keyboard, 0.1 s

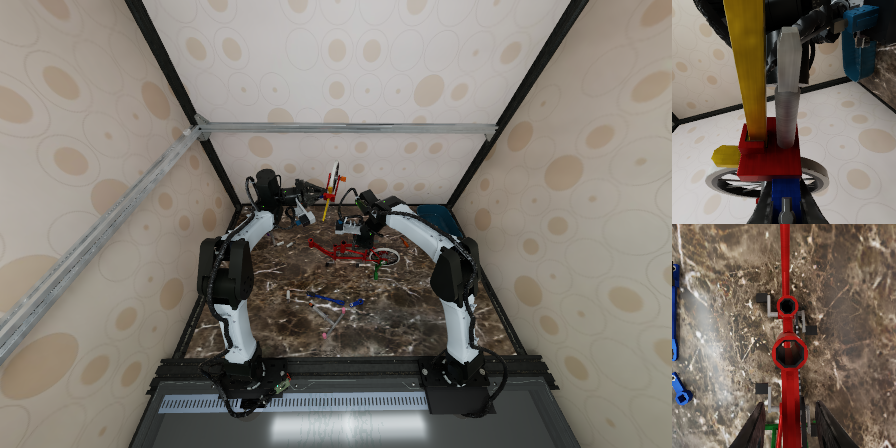R 81 656 451, -36 93 7, 16 -1 99, 37. L -36 463 532, 99 -2 15, -2 96 28, 13. Camera 793, 1 76 65, 100 -1 0

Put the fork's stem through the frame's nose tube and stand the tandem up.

R> f1 L> x13
